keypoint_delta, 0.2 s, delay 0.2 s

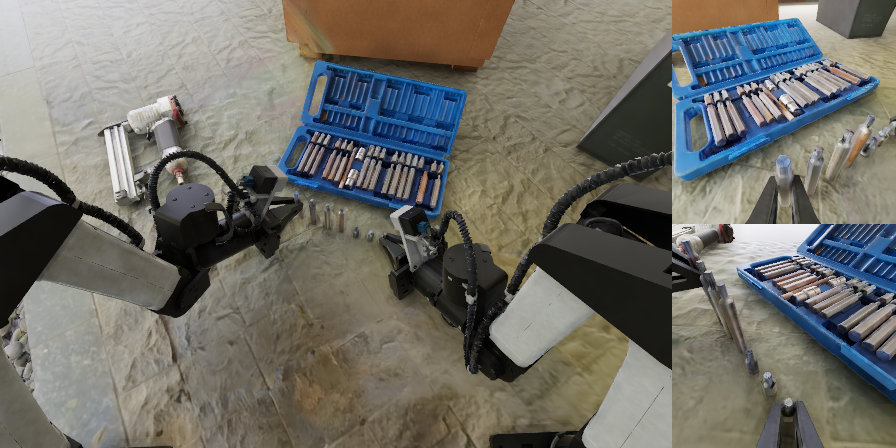R 89 527 270, -52 35 78, 83 -1 56, 10. L -72 494 323, 72 28 63, 65 2 -76, 10. Camera 549, 0 87 50, 100 0 0

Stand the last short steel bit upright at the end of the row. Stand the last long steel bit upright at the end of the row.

R502515498492513487514513502 L499520498506515485488517505
